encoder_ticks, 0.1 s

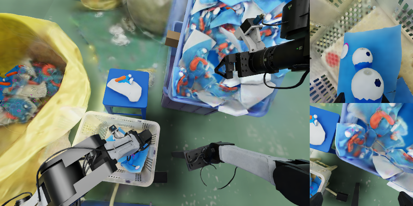R joints -12 77 97 -83 -6 -11, 277 -373 885, 46 1 -89, 1 -100 0, 95. L joints -69 138 73 -41 -19 -98, 162 67 457, 21 37 -91, 47 -85 -24, 40. Camera 92 -23 1194, 34 -20 -92, -25 -96 12
1912,2921,3146,1105,1981,1921,95,1264,3622,2877,1577,1835,928,40

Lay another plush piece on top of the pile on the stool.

1912,2921,3146,1105,1981,1921,95,1261,3584,2876,1541,1844,917,0
